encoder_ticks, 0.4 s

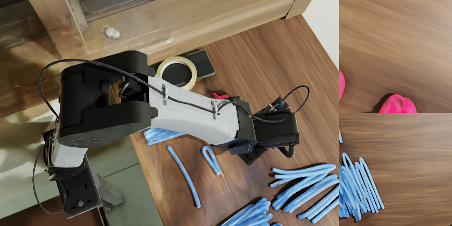R joints -14 78 99 -83 -5 -10, 280 -272 313, 48 -3 -88, -3 -100 1, 92. L joints -18 112 68 -29 -13 -34, 400 127 14, 35 12 -93, 30 -95 -1, 29. Camera 154 4 758, 13 32 -94, 92 -38 0
1893,2932,3174,1105,1990,1929,92,1841,3322,2826,1720,1902,1663,29

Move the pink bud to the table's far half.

1893,2932,3174,1105,1990,1929,92,1848,3278,2827,1704,1913,1665,0
